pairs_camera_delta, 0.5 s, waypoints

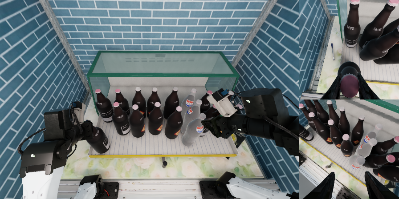R 229 74 481, -40 2 92, 82 -43 37, 59. L -274 114 554, -7 -8 99, 100 -7 7, 31. Camera 798, 1 -65 -76

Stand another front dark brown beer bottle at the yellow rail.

R: rotation rx=+0.0 ry=+0.0 rz=+0.0 grip=+1 | L: position x=+3 y=-11 z=-20 rotation rx=+2.4 ry=-0.1 rz=+1.0 grip=+29
